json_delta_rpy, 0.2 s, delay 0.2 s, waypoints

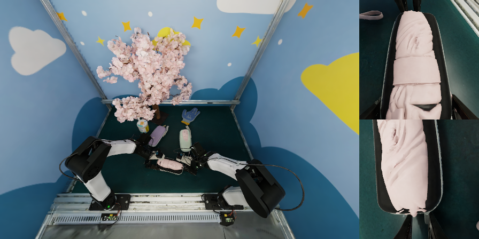R 178 -107 23, 1 52 -86, 92 -34 -19, 22. L 213 56 27, -24 -72 -65, -96 29 3, 80. Camera -52 -54 803, 63 -2 -78, -1 -100 2

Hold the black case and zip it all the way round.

{"right": {"position": {"x": 0.5, "y": -0.2, "z": 0.3}, "rotation": {"roll": 0.1, "pitch": 0.1, "yaw": -0.1}, "grip": 0.14}, "left": {"position": {"x": -0.2, "y": 0.2, "z": -4.5}, "rotation": {"roll": 1.3, "pitch": -0.2, "yaw": 0.0}, "grip": 0.43}}
